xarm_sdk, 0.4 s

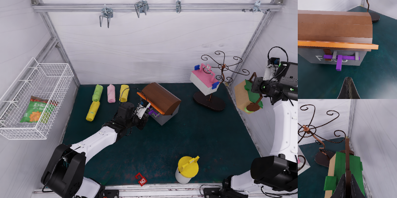R 387 -451 370, 79 -25 -56, -28 -96 4, 9. L 356 66 166, 60 -63 -50, -72 -69 0, 0. Camera -133 63 875, 65 -1 -76, -2 -100 0
right.set_servo_cartesian([387.1, -450.8, 370.5, 176.3, -55.9, -13.0])
right.set_gripper_position(79)
left.set_servo_cartesian([356.0, 65.6, 166.4, 179.4, -60.0, -45.7])
left.set_gripper_position(0)

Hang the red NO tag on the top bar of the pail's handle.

right.set_servo_cartesian([400.8, -455.8, 352.9, 176.0, -57.4, -13.7])
right.set_gripper_position(0)
left.set_servo_cartesian([323.5, 69.5, 136.7, 173.0, -48.1, -41.4])
left.set_gripper_position(119)
